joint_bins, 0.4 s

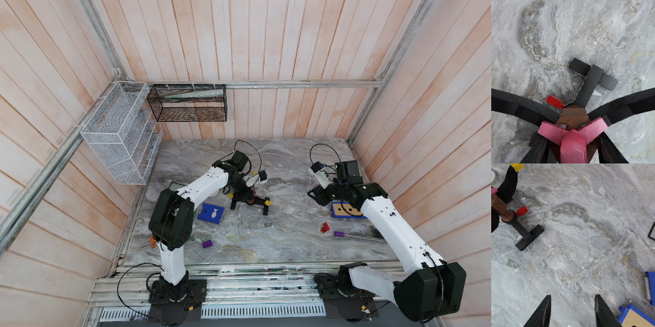R joints 8 68 58 -45 -15 -19, 300 -216 182, 51 35 -79, 54 -84 -3, 41. L joints -31 109 85 -46 19 39, 346 34 101, 12 -44 -89, -96 -28 1, 45. Camera -117 59 880, 63 -1 -78, -2 -100 0

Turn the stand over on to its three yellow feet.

127 138 142 112 111 178 115 126 119 140 114 135 146 89
